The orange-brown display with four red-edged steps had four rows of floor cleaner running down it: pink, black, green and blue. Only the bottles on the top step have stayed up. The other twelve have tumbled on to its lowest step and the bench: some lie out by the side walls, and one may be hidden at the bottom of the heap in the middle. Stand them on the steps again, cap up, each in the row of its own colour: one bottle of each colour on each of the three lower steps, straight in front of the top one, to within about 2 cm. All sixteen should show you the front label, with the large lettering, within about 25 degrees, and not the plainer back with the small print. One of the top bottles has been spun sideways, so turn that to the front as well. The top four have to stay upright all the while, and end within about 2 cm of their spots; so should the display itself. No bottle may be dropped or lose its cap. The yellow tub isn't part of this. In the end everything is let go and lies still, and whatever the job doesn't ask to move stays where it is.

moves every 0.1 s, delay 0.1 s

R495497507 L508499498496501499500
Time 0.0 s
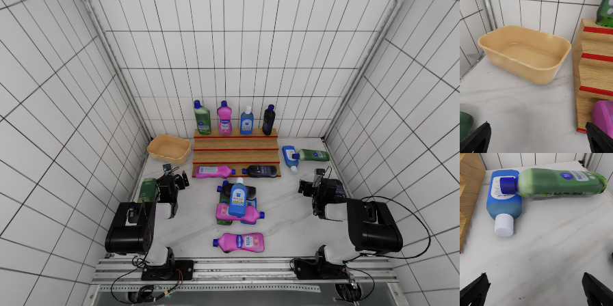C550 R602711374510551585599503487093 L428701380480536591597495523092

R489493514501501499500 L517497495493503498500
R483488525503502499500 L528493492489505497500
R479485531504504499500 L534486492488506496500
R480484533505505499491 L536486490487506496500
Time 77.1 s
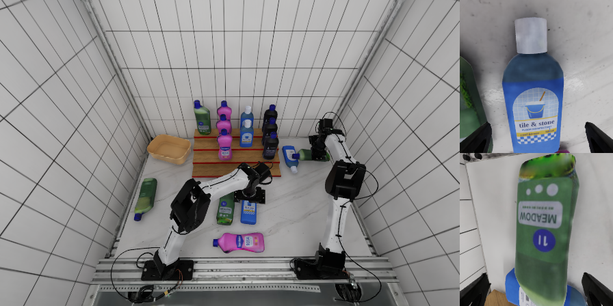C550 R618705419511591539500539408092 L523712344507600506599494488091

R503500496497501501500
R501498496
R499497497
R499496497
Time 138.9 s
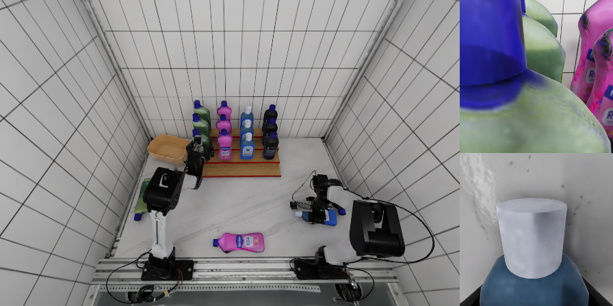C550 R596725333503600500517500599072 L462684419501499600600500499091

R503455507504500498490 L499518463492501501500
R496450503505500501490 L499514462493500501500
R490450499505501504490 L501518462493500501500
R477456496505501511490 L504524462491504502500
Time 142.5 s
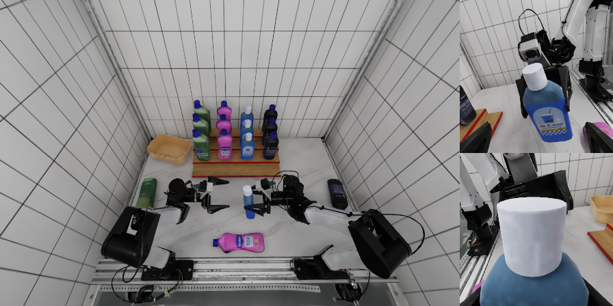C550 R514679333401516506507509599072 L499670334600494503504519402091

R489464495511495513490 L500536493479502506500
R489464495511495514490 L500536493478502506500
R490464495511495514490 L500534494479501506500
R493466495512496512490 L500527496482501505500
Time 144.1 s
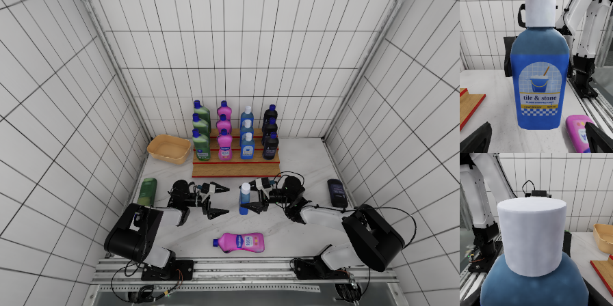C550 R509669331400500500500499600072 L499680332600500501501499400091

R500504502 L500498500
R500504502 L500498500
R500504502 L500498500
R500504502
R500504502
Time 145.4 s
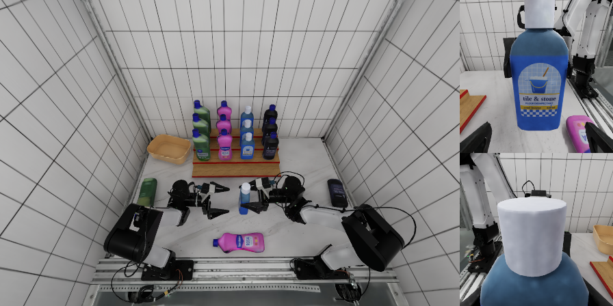C550 R509669331400500500500499600072 L499679332600500501501500400091

hold
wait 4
L507499500
L515499500501499501500
L525498501
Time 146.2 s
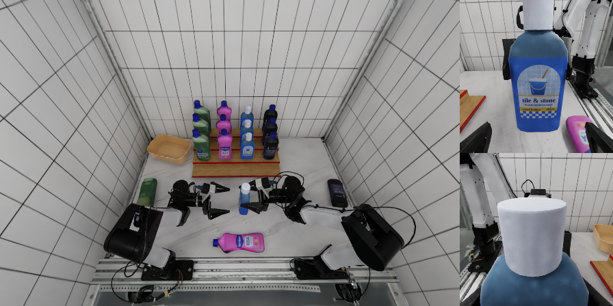C550 R509669331400501500500499600072 L501680331600500500500500400091

L530497504502497502500
L533497508502496501500
L533499511502495501500
L529502513501495501500
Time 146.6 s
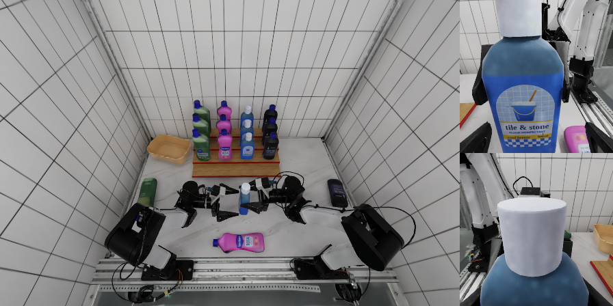C550 R509669332400501501501499600072 L511678329600501499499501400091

L527503513500496501500
R497498494 L524501507
R495497490501496501490 L522500502
R497497494 L512501502
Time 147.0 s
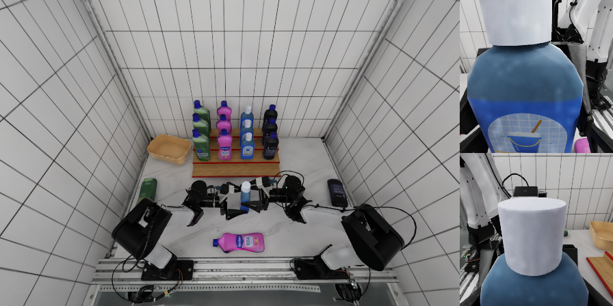C550 R509670332400502502502501600072 L518679330600502501501501400091

R500497498 L505502506
R501497500 L503501507501498500466
R501498500 L503501506501499500466
R501498501 L503501504501500500480
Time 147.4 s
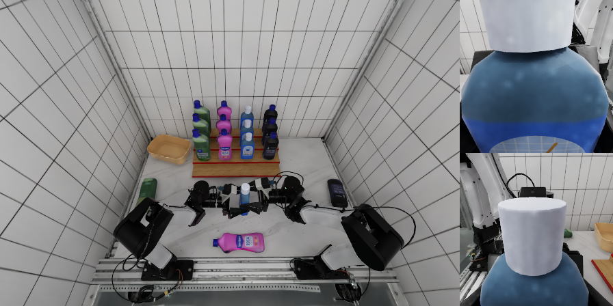C550 R509670331400501499499500600072 L519679331600502504504501400074

R501498502 L503501503501501500484
R501498502 L502501503500501500484
R500498501 L502501502500501500484
R499501500499501500490 L501497501502500499490
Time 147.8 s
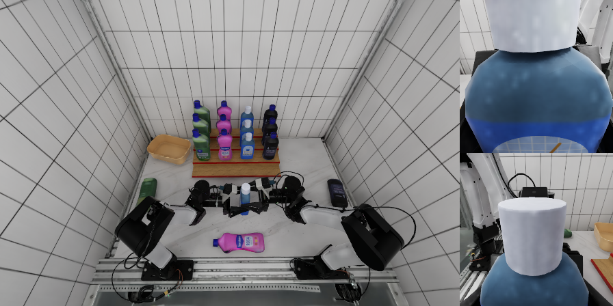C550 R510670332400501500500500600072 L519679332600502503503501400073

R499504500498501499490 L501494501503500499490
R499508500497500498522 L501490501504500498490
R499512499495500497522 L501487502506500497490
R499514499494500496516 L501486502506500496490
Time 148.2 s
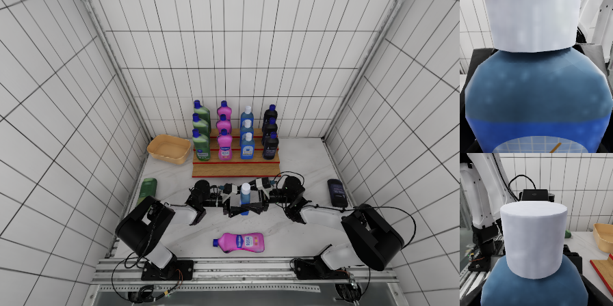C550 R510668331400499500500497600091 L519680332600503502502500400073

R500519499491500494500 L501482502508500495490
R504519500491501494500 L501481502508500495490
R508518500491501494500 L501480502509500495490
R516516500492501495500 L497480502509500495490
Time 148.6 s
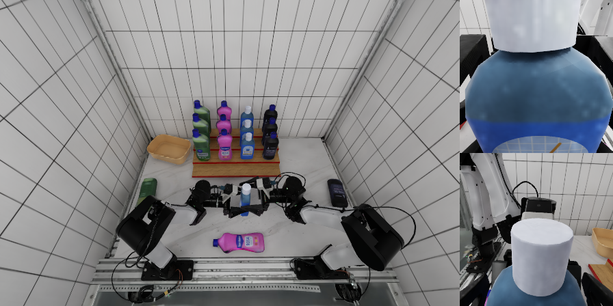C550 R509668331400499500500496600092 L519681332600503502502500400073

R523515499492500495500 L494480502509500495490
R530514499493499496500 L488480502509500495490
R532512496493498496500 L484481500509500495490
R532513494493497496500 L478481500509500495490
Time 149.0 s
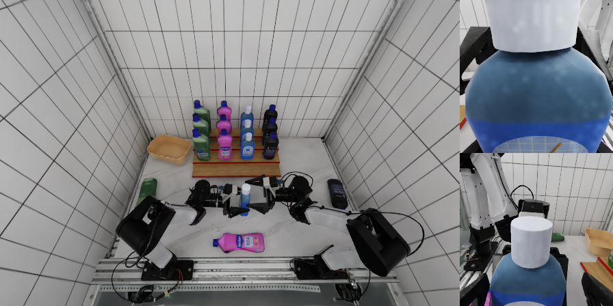C550 R516666333400498503504494600092 L519681332600503502502500400073

R531512492493496496500 L474481496509500496490
R533516495490499495500 L473483501508495496490
R536520498488502495500 L473486508507490497490
R538526503483507494500 L481490518506483497490
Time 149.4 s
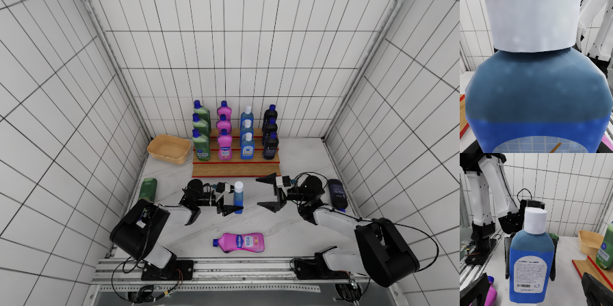C550 R528664334400496506507489599092 L511680334600502507507501400073

R538531507478511493500 L488492527505477498490
R537536510474514493500 L495491535505473498490
R536540512472516494500 L497489540506471497490
R535545512470518494500 L500489543506470497490
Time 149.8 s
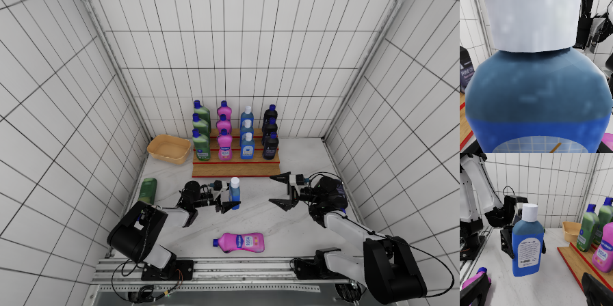C550 R540665338402500520520493598092 L509682342597505526526500403073

R535547511469519495500 L501490547505469497490
R536546510470520495500 L503486552506468496490
R537547510470520495500 L505478556508467495490
R537548509470520495500 L505474557510467494490
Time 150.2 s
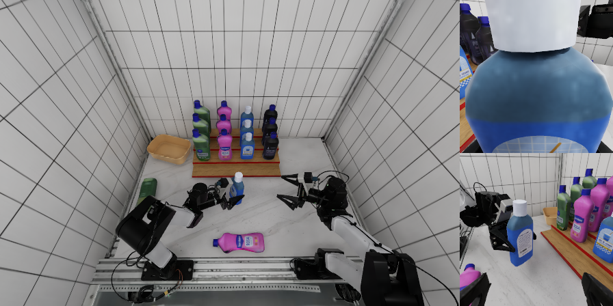C550 R553671344410508543543507590092 L512690354584513552553499415073

R538546508471520495500 L505472556510467494490
R538541506473520495500 L503472555510466493490
R538537505475519494500 L503471554511466492490
R538537503475518494500 L502472552510466491490
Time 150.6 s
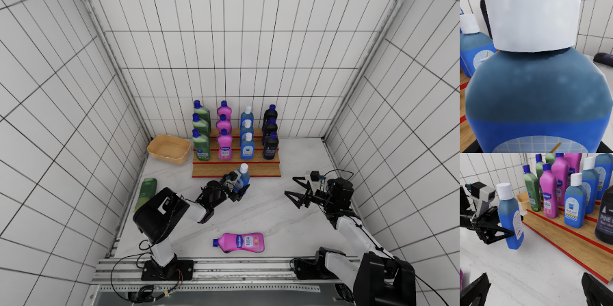C550 R566679350423521560563517575092 L517693368566515573574504433073

R538537501474518494500 L501472551510466491490
R538539499473518495500 L500471549511466490490
R537540497472517495500 L499471548511466489490
R537540495472517495500 L497473544510468489490
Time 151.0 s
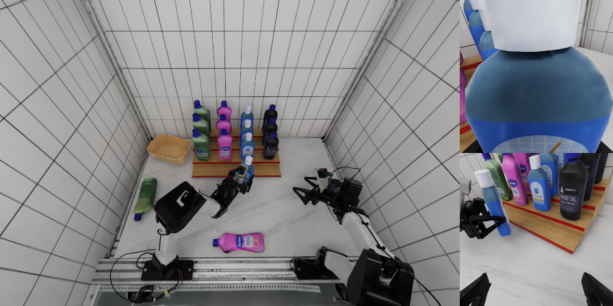C550 R577683354437534570577519561092 L521695380547513588588507452073

R537539493472517495500 L496474540509470490490
R537538491471516495500 L494474532509474490490
R537538489471516495500 L494474527508477490490
R537537488471515495500 L493475521508481491490
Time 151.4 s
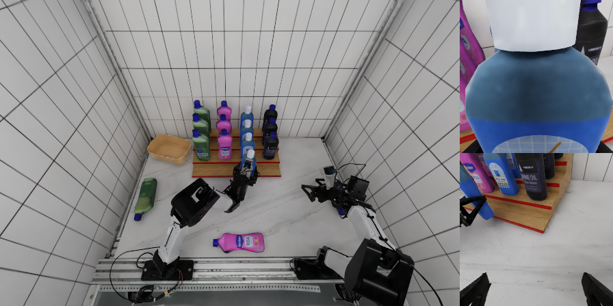C550 R593689358457552574590519540092 L523696392522509597597508478073

R537537485470515496500 L494476518508484491490
R536537485470515496500 L496476517508485491490
R536536484470515496500 L497477516507486491490
R535535482470515496500 L498477515507487491490
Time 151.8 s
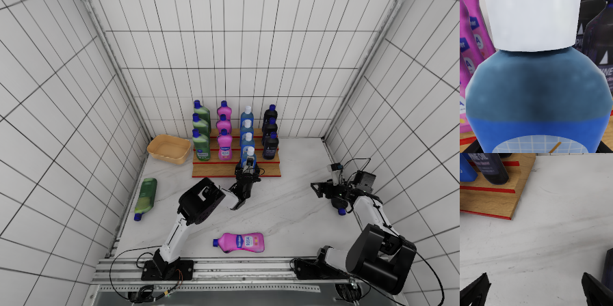C550 R607694360475567569597515521092 L523697397509507599599508491073

R535534481470515496500 L498477514507488491490
R535534480470515496500 L497477511507490492490
R534534479470515497500 L496477507507493492490
R530532477472515498500 L495476504506495492490
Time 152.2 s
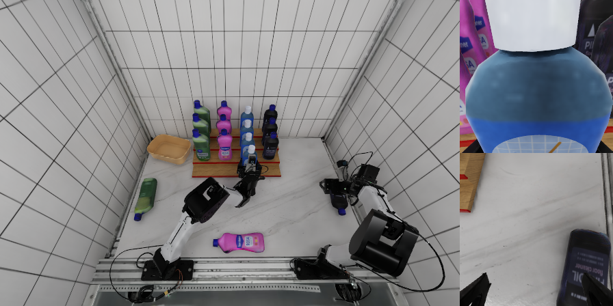C550 R621698363492580559600506504092 L524697400501505600600507498073

R526530476473514499500 L496475503506496492490
R513526474478510502500 L497475503506497492490
R508524475480508503500 L498474503507497492490
R505524474481507504500 L498475503506498493490
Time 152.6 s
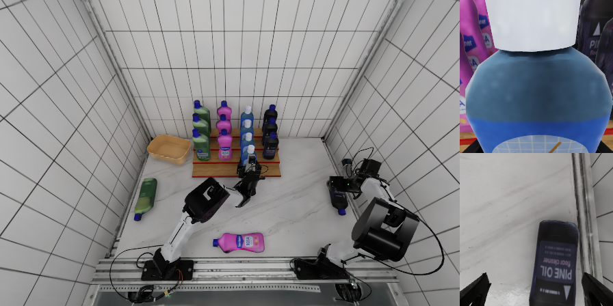C550 R630701363504587550600499493092 L523697400499505600600506500073

R505523476481507504500 L498478502506499493490
R505522477482507504500 L499484501504500495490
R500521475484506506500 L499488500503500497490
R498520475484505506500 L499491500
